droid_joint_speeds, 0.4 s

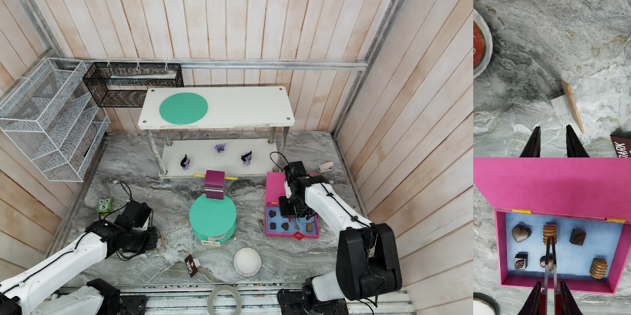R joints 9 83 55 -51 2 8, 270 -265 87, 16 0 -99, 2 -100 0, 20. L joints -26 61 31 -41 -1 -31, 190 215 57, 28 -12 -95, 7 -99 14, 24. Camera -118 -57 882, 63 -2 -78, -2 -100 1

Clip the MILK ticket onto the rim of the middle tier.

[0.00, 0.00, 0.00, 0.00, 0.00, 0.00, 0.86, -0.25, 0.38, 0.29, -0.26, -0.21, -0.58, 0.74]
